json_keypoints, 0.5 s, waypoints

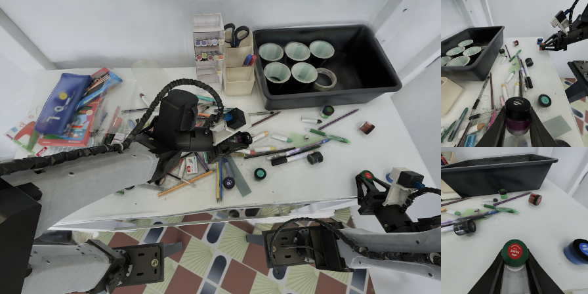R 143 -425 33, 92 -6 -39, -8 -100 -5, 33. L 255 -89 111, 9 -91 -40, -100 -8 -5, 32. Camera 47 -2 564, 39 -7 -92, -10 -99 3
{"right": {"points": [33.1, -418.3, 80.5, 145.4, -398.9, 34.7, 141.0, -451.1, 31.8]}, "left": {"points": [243.6, 20.3, 158.7, 228.8, -91.4, 109.9, 280.8, -87.2, 112.3]}}

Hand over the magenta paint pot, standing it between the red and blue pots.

{"right": {"points": [33.7, -420.9, 47.7, 150.6, -406.3, 15.2, 147.3, -451.8, 15.0]}, "left": {"points": [245.9, 29.9, 149.6, 233.8, -87.2, 116.9, 279.1, -82.7, 115.9]}}
